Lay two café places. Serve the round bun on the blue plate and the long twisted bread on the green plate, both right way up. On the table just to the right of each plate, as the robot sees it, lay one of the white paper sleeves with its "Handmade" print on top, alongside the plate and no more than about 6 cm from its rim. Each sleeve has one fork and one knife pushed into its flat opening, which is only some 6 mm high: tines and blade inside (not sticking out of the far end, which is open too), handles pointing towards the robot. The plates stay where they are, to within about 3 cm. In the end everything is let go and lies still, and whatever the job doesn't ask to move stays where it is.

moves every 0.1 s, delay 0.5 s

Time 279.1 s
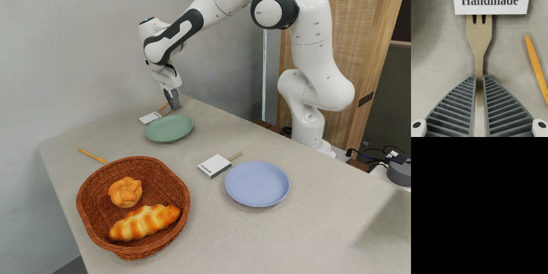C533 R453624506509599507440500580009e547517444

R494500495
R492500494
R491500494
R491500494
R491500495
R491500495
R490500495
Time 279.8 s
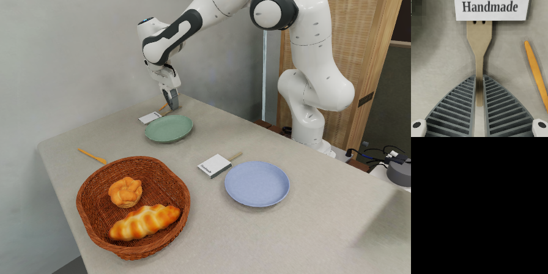C533 R452624505509599506440500580009e546517444

R490500495
R490499495
R490499495
R493499497
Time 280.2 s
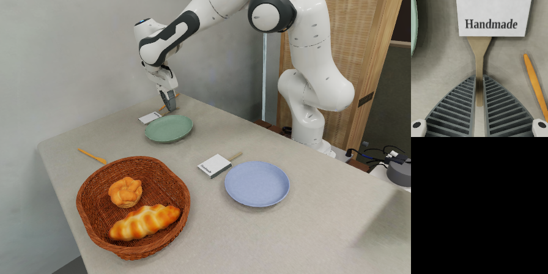C533 R449624502509599506439500579009e544518442

R493499497
R494499497
R494499497
R493499497
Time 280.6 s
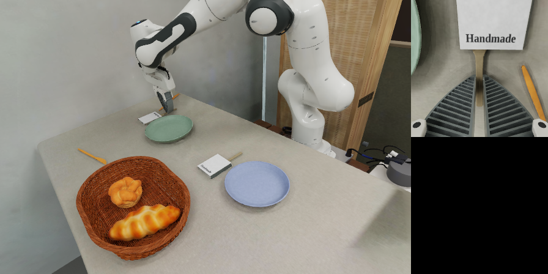C533 R446624500509599506439501579009e542519441

R493499496
R493499497
R495498498
R497498500
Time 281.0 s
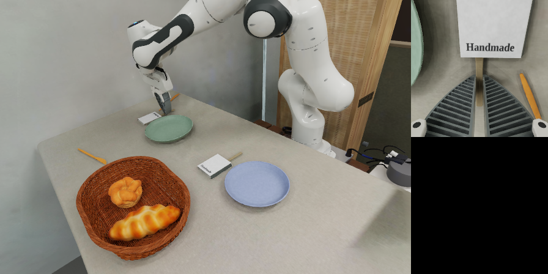C533 R444624499509599506438501579009e541520440

R499498501
hold
hold
hold
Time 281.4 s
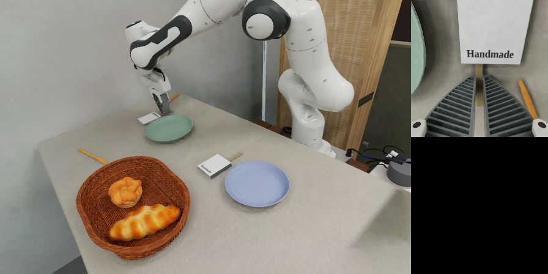C533 R442624497509599506438501579009e539521440

hold
hold
R499499500501502500514
R500499499501502500508
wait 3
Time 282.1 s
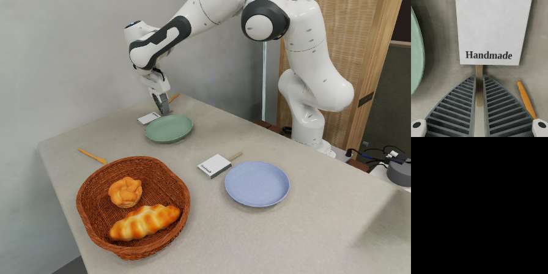C533 R442624497509599506438501579009e539521440

hold
hold
R501486502500499500500
R501473505500497500500
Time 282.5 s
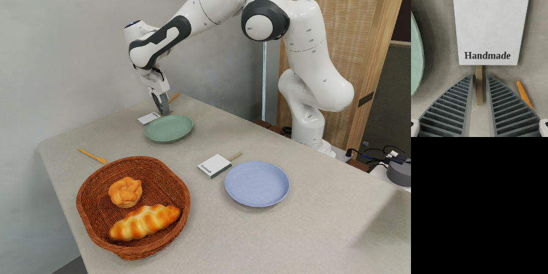C533 R442624497509599507439500580018e539521440

R501471520498490501518
R502474534496484502518
R504483533496485502510
R505489537495482503500
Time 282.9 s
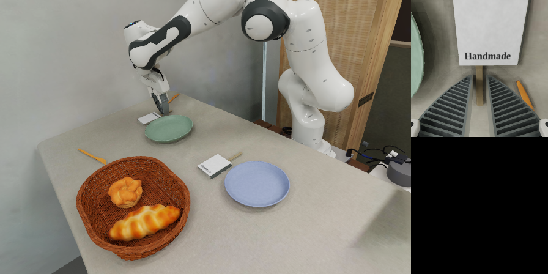C533 R442624497509599506440500580017e539521440

R503492533494479503500
R500494525495481503500
R498496522495482504500
R497498519495483504500
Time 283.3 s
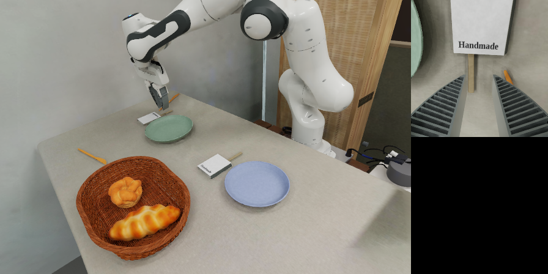C533 R441617502508599507434500575034e539521441

R497500517495484504500
R496501516496486504500
R496501514497489503500
R495503511497490503500
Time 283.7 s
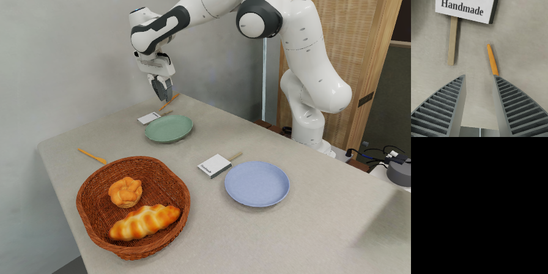C533 R443615514506600505423501564035e538521446

R494505509498491503500
R494506509498491503500
R494507510499491503500
R494508511499491503500
